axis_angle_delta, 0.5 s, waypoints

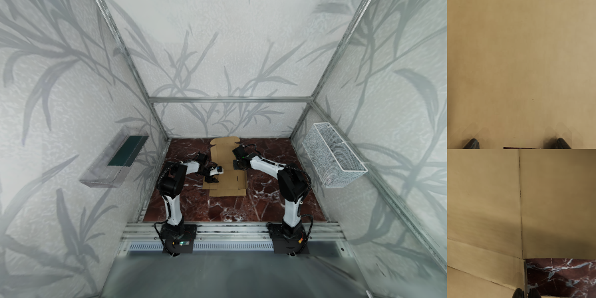R 400 -55 74, 44 14 -89, 16 -98 -7, 2. L 332 97 16, 1 -67 -74, -100 -1 0, 55. Camera -116 47 878, 64 0 -77, 0 -100 -1

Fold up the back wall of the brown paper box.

right position: -1.8 1.0 0.0; rotation: -0.18 -0.98 -0.03 25.6; gripper: 0.0
left position: -0.4 0.5 -0.6; rotation: 0.81 0.58 0.00 1.7; gripper: 5.5
